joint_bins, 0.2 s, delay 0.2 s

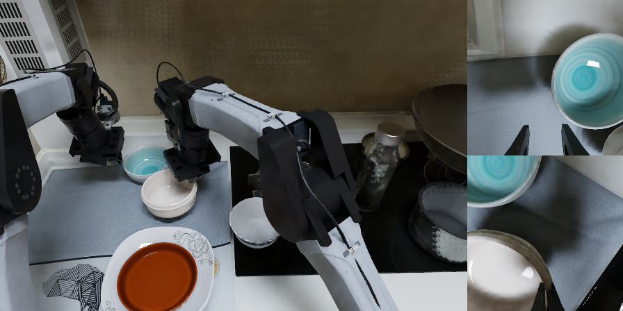R joints 36 140 130 -65 0 6, 438 82 68, 22 15 -97, 50 -87 -2, 4. L joints 6 123 104 -54 4 6, 484 267 82, 30 -4 -95, -2 -100 4, 34. Camera -64 -11 569, 75 0 -66, -2 -100 -2

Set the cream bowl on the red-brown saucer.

142 92 67 154 132 142 0 128 128 129 126 127 127 95
